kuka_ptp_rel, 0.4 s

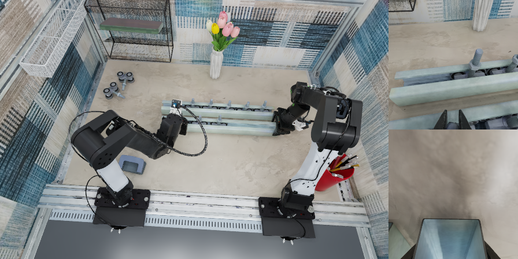R joints -7 111 72 -52 -15 83, 340 -302 26, 0 26 -97, -100 0 0, 55. L joints -40 92 24 43 -28 -12, 341 119 89, 91 -16 -39, -17 -99 1, 11. Camera -191 41 877, 51 1 -86, 6 -100 2

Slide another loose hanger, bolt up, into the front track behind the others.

R: GRIP(45.3)
L: PTP_REL {A1 -0.51, A2 0.45, A3 0.32, A4 -0.40, A5 -0.69, A6 0.40}
L: GRIP(0.0)
